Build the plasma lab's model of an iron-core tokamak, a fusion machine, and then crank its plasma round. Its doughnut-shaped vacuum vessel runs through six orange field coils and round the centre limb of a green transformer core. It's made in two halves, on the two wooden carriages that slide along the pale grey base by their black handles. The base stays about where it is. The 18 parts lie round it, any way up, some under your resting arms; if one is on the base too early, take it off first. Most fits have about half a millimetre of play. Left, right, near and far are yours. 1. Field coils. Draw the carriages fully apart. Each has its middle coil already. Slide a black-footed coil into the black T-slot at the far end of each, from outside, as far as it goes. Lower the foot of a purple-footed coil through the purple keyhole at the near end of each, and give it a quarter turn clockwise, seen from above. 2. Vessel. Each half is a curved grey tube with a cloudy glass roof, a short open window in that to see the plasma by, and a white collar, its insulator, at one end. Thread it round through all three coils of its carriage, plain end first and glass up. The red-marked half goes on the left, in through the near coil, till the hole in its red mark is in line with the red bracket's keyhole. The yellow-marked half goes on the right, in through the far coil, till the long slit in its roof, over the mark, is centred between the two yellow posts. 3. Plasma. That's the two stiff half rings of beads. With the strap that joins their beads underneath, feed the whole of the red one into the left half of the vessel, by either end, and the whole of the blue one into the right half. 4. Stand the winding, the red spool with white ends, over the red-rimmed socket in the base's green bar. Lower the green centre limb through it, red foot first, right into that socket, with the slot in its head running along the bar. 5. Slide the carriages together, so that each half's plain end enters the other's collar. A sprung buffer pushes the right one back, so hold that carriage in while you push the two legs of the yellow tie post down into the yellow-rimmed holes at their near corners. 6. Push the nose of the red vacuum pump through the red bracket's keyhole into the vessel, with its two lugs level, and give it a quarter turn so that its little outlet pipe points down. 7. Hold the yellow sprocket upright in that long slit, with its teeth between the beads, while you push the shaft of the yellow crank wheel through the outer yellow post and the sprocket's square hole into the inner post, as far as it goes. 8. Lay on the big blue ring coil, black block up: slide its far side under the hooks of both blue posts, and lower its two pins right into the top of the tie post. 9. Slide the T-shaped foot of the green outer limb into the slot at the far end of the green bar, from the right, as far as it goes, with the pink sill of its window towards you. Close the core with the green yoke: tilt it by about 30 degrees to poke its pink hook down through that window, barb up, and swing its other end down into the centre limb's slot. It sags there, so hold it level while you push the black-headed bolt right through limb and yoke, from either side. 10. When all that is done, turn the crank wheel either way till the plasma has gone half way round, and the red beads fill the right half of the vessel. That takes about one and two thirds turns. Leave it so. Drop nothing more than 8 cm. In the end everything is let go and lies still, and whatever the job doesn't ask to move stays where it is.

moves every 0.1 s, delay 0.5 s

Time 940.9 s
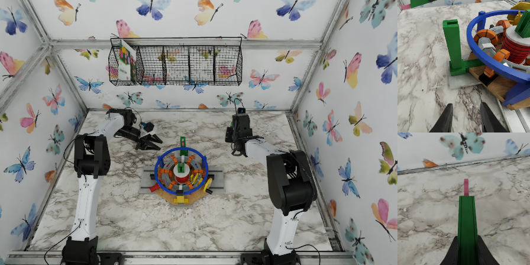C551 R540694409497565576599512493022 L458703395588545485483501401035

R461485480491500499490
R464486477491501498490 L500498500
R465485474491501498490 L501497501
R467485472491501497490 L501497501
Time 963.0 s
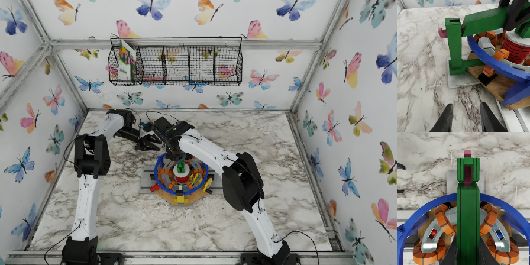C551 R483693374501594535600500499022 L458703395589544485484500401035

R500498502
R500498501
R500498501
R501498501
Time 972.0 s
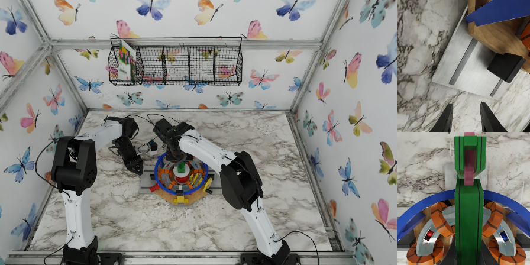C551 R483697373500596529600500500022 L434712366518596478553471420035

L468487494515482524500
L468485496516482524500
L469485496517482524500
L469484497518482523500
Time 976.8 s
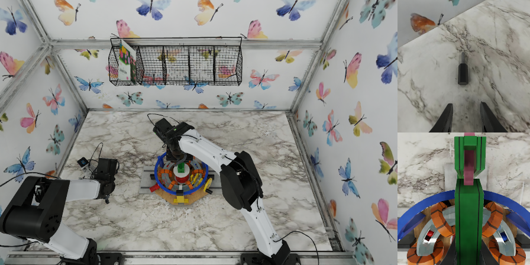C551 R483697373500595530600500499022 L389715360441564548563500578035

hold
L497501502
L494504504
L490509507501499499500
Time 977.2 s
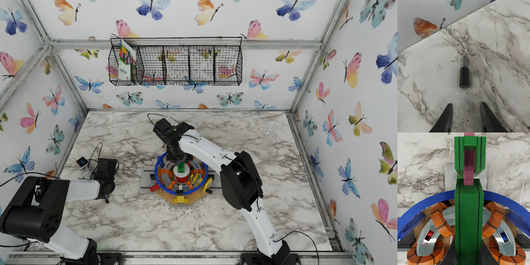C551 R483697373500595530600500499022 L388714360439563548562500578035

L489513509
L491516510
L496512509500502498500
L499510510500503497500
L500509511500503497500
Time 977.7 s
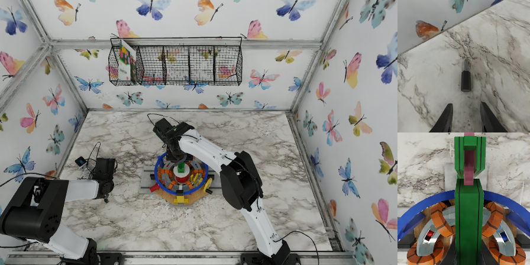C551 R483697373500595530600500499022 L385713361438561548561499579035

L499511510500503497500
L499511511500503497500
L501508511501503497500
L501508512501503498500
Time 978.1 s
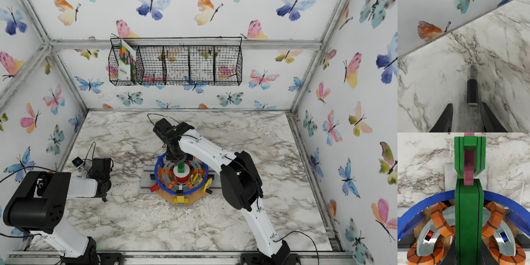C551 R483697373500595530600500499022 L382716362437561547560500580035

L501508512501503498500
L502507511500503498500
L503505510501503497500
L504503510501502497500
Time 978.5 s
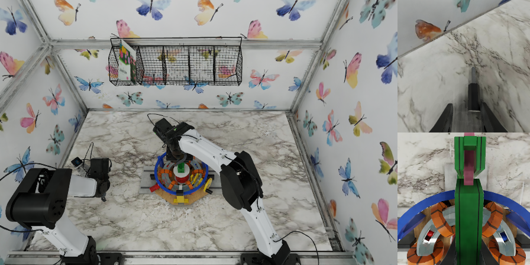C551 R483697373500595530600500499022 L380718363437562547559500580035

L504503509501502497500
L504504508500502497500
L504505507500502497500
L503504505
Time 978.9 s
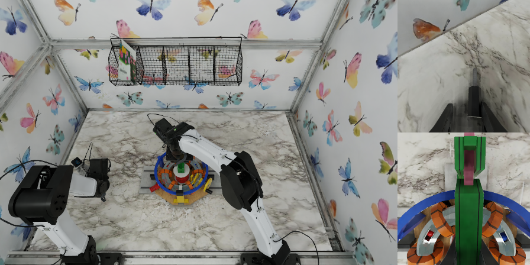C551 R483696373500595530600500499022 L379719364437562547560501580035

L502503503
L501501501
hold
hold
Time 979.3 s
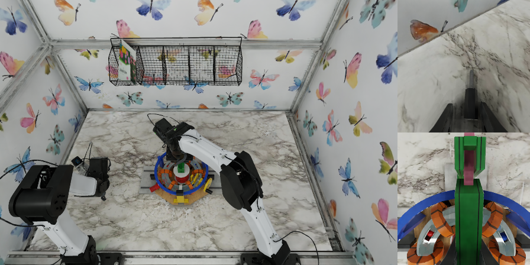C551 R483696373500595530600500499022 L379719365438562548561499579035

hold
hold
L500500500500500501465
L500500500500500501465
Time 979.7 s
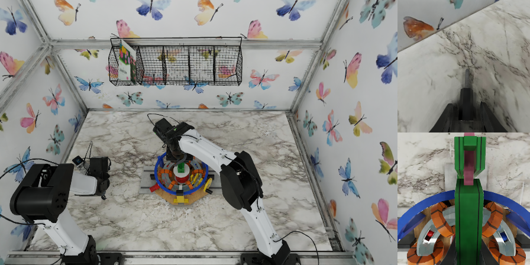C551 R483696373500595530600500499022 L380720366440563549562498579035

L500500500500500501486
L500500499500500501486
L500500499500500501486
hold
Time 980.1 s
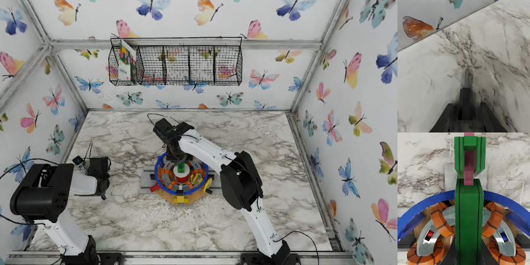C551 R483696373500595530600500499022 L380720366440563549562498579025

hold
hold
hold
hold
L499501498
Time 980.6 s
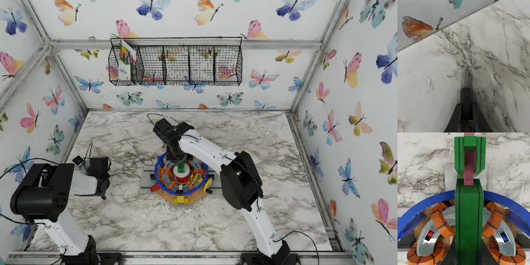C551 R483696373500595530600500499022 L380720366440563549562498579015

L499501498
hold
hold
hold
hold
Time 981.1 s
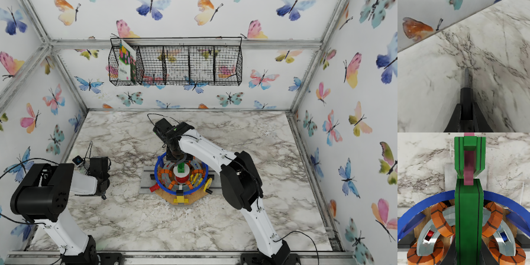C551 R483696373500595530600500499022 L380720366439562549562498579015

hold
L500498500
L501497500
L501491500
L500485500
L505474505500502499490
L510464512501505498490
L521453522501512497490
L532450527501518496490
L543449525499524495490
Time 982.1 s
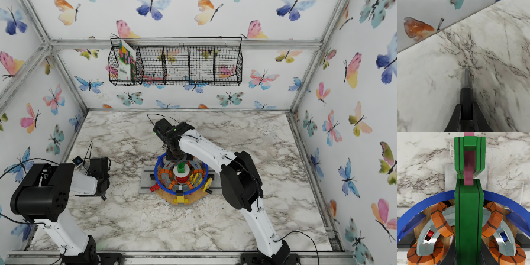C551 R483696373500595530600500499022 L380720365439563548562499579015

L548449522498527495490
L551447515497528495490
L552445511497529495490
L552444503498529496490
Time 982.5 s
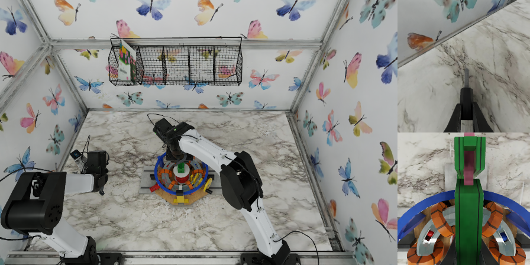C551 R483696373500595530600500499022 L383707371443561554567496575015

L552444497498529496490
L548450491498530498490
L543455489498530499490
L535469491498530501490
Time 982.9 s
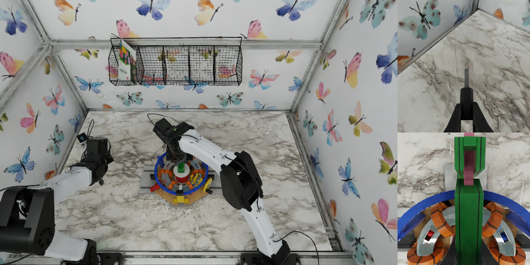C551 R483696373500595530600500499022 L397690378460562567583494556015

L530480495498530502490
L525487498499531503490
L523488501501532504490
L519484503504531504490
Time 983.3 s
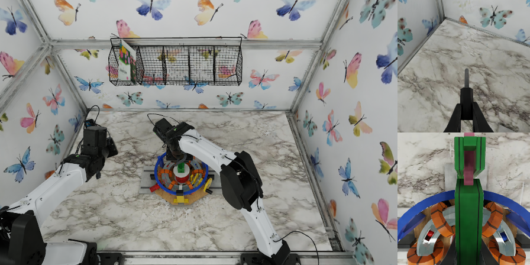C551 R483696373500595530600500499022 L408676378477562575593492535015

L519482503506531504490
L520480503509532504490
L520478504511532504490
L520477504513532504490
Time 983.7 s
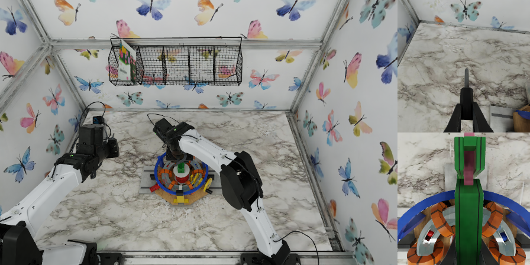C551 R483696373500595530600500499022 L415673377495565576599497510015

L519477502514532504490
L519477501515531505490
L518478499516531505490
L518479498517530505490
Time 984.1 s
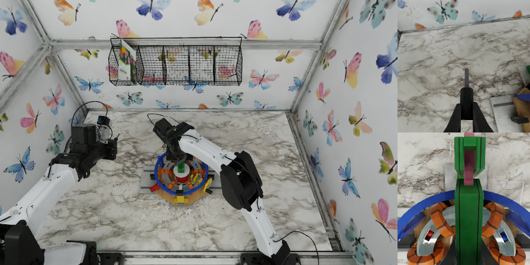C551 R483696373500595530600500499022 L418673377512564576598504481015

L517479496517530505490
L518480495517530505490
L519480494518530505490
L526488494516530504490
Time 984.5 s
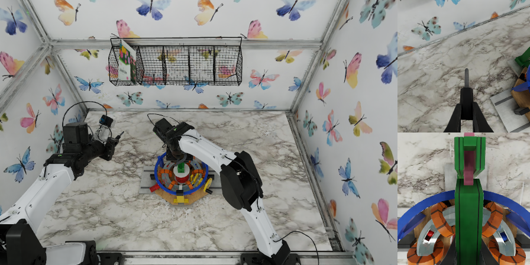C551 R483696373500595530600500499022 L420670378526559576591512460015

L532495493515530503490
L540506491512530503490
L545511490510531502490
L540506491508525501490
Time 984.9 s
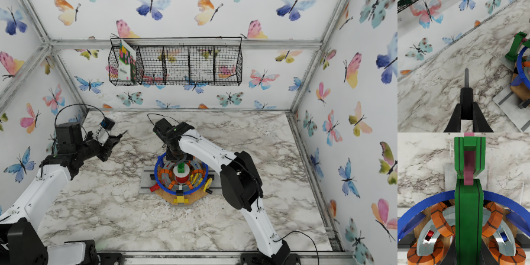C551 R483696373500595530600500499022 L423667378542552575576526440015

L539506489508525500490
L540507487508525499490
L536506487507522499490
L537509484506523498490
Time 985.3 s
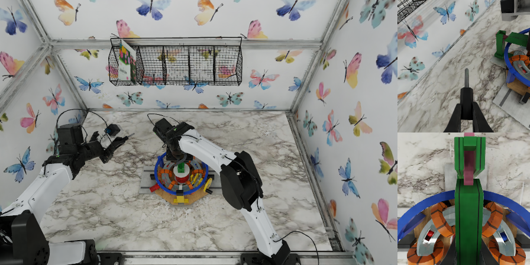C551 R483696373500595530600500499022 L429670378554549569561534428015

L538509482507524498490
L534506484506522497490
L536509480506523497490
L535508478507524496490
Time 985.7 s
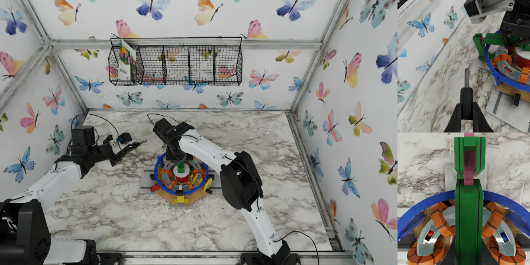C551 R483696373500595530600500499022 L441677375567549556541540418015

L533506479506522496490
L530506479505520495490
L526503481505518495490
L523501482504516495490
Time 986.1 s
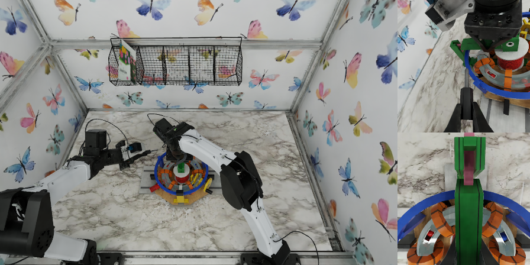C551 R483696373500595530600500499022 L449683372574549546525543413015

L520500486503513495490
L517499488503510494490
L514498490501508494490
L513498491500507494490
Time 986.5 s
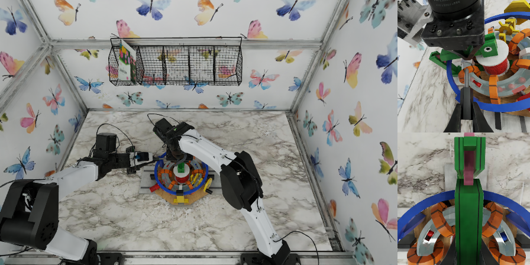C551 R483696373500595530600500499022 L457688368580548536511546412015

L513496493500506494490
L513497492500506495490
L512499492499505495490
L511499493498504495490
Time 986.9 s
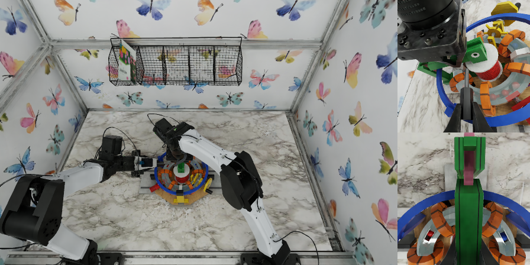C551 R483696373500595530600500499022 L461691366583547531504549413015

L511500494498504495490
L509497494498503495490
L507496495498503495490
L506494495498503496490
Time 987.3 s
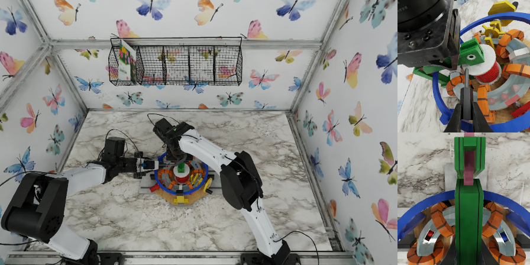C551 R483696373500595530600500499022 L463692365584546529502551414015

L506494495498503496490
L506494494498503496490
L506494494498503496490
L505495495498503496490
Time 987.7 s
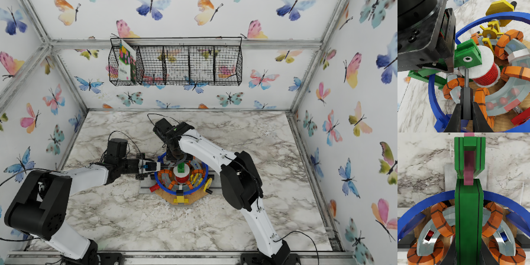C551 R483696373500595530600500499022 L465694365584546529502551414015

L504495495498503497490
L502496496499502498490
L501497498
L501498499
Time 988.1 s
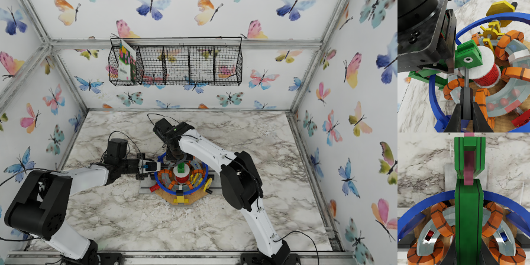C551 R483696373500595530600500499022 L465694365585545529502551414015

hold
hold
hold
hold
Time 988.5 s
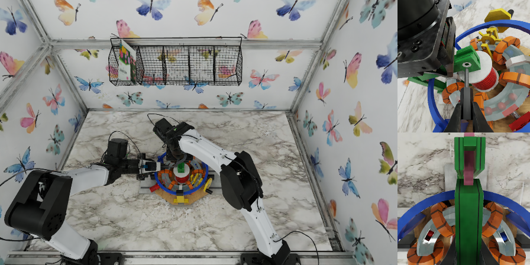C551 R483696373500595530600500499022 L466693364586543526502550413015

hold
R500499500
R500498500
R500498501
R500498501 L500498501
R499497501 L500498501
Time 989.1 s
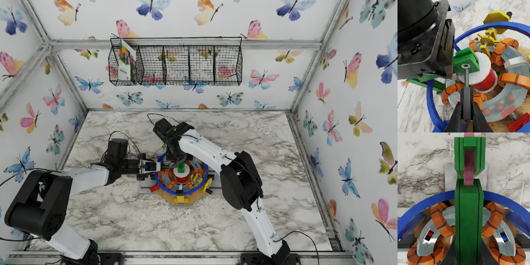C551 R483696373500595530600500499022 L466693363586543526502549413015

R499498500 L500498501
L500498501
L500498501
L500498501
hold
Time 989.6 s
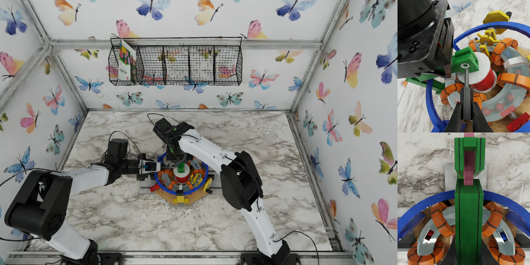C551 R483696373500595530600500499022 L466693363586543526502549413015

hold
hold
hold
hold
